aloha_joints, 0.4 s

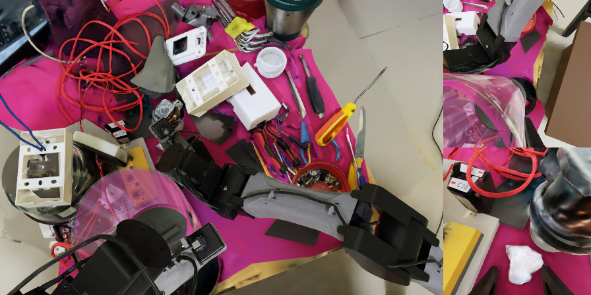R joints 53 147 112 -7 19 16, 429 95 14, 67 36 -65, 47 -88 -1, 49. L joints -56 84 97 -73 5 13, 179 101 292, 20 -45 -87, -94 -34 -4, 11. Camera 142 48 863, 31 -7 -95, -21 -98 0
[-0.980, 1.465, 1.700, -1.278, 0.096, 0.235, 0.12, 0.928, 2.567, 1.948, -0.123, 0.331, 0.287, 0.53]

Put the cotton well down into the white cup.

[-0.980, 1.465, 1.700, -1.278, 0.095, 0.235, 0.00, 0.912, 2.579, 1.944, -0.089, 0.313, 0.281, 0.54]
